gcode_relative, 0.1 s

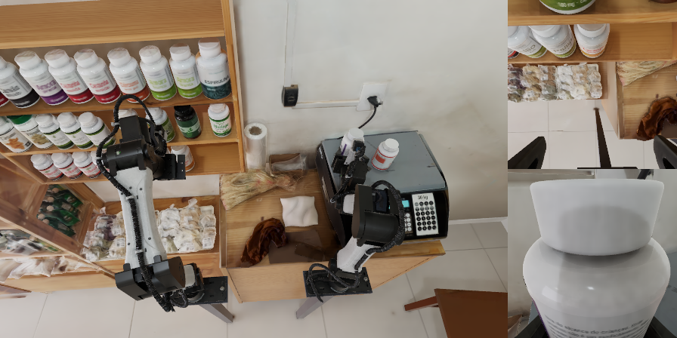R 416 -337 49, 96 -26 -14, -26 -96 0, 68. L 276 269 200, 44 -2 -90, -1 -100 1, 94. Camera -163 23 848, 55 -1 -83, -6 -100 -3

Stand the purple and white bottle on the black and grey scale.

T1 G91 G1 X-0.2 Y-0.3 Z-2.7 A0.1 B-0.1 C0.1 S57.4
